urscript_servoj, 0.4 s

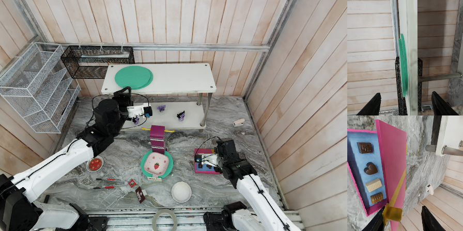R joints 13 51 33 -34 12 -78, 254 -283 131, 63 -7 -77, 77 -4 64, 49. L joints -34 80 65 7 -23 88, 413 106 357, 98 -18 -12, -11 4 -99, 69. Camera -118 -57 882, 63 -2 -78, -2 -100 1
servoj([0.2222, 0.8818, 0.5834, -0.5932, 0.2182, -1.3599]) # right
rq_move(120) # right
servoj([-0.5911, 1.3941, 1.1386, 0.1300, -0.4101, 1.5347]) # left
rq_move(67) # left

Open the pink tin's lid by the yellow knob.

servoj([0.1271, 1.1824, 0.9101, -0.6515, 0.1239, -1.4302]) # right
rq_move(117) # right
rq_move(64) # left
